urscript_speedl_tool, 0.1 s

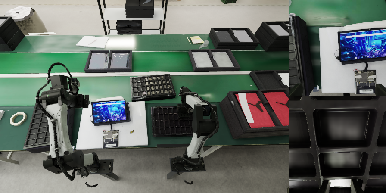R 271 966 473, 0 100 -3, 3 -3 -100, 29. L -347 684 413, -3 89 45, 100 1 3, 94. Camera 990, 1 83 55, 100 -1 0

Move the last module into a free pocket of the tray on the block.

speedl(in_tool([-0.002, -0.015, -0.060, 0.19, 0.02, 0.00]), a=5) # right
rq_move(193) # right
speedl(in_tool([0.000, 0.000, 0.000, 0.00, 0.00, 0.00]), a=5) # left
rq_move(0) # left
